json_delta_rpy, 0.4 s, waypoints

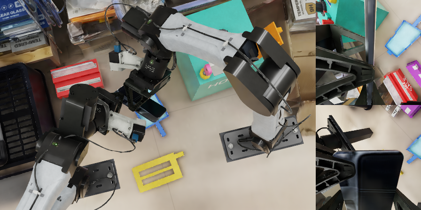R 161 41 273, -55 48 -68, 42 -55 -72, 73. L 179 90 281, 44 -54 -72, -55 47 -69, 7. Camera -8 36 1157, 16 -4 -99, -23 -97 0

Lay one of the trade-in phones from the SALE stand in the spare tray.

{"right": {"position": {"x": 0.9, "y": -0.6, "z": 0.3}, "rotation": {"roll": -0.3, "pitch": -0.5, "yaw": 0.0}, "grip": 0.35}, "left": {"position": {"x": 0.0, "y": 0.3, "z": -0.1}, "rotation": {"roll": -0.4, "pitch": -0.1, "yaw": 0.0}, "grip": 0.28}}
